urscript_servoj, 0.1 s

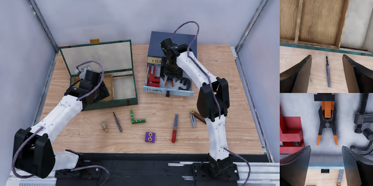R joints 24 128 119 -64 10 30, 439 -123 112, 34 -5 -94, -12 -99 0, 56. L joints -19 74 53 -30 -13 -39, 320 219 139, 65 2 -76, 34 -90 26, 54. Camera -176 13 974, 52 2 -85, 1 -100 -1
servoj([0.4237, 2.2270, 2.0728, -1.1137, 0.1801, 0.5175]) # right
rq_move(91) # right
servoj([-0.3246, 1.2918, 0.9314, -0.5259, -0.2342, -0.6866]) # left
rq_move(97) # left

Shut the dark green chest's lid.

servoj([0.4254, 2.2094, 2.0823, -1.1343, 0.1861, 0.5173]) # right
servoj([-0.2747, 1.4573, 1.2355, -0.5838, -0.2745, -0.5006]) # left
rq_move(93) # left
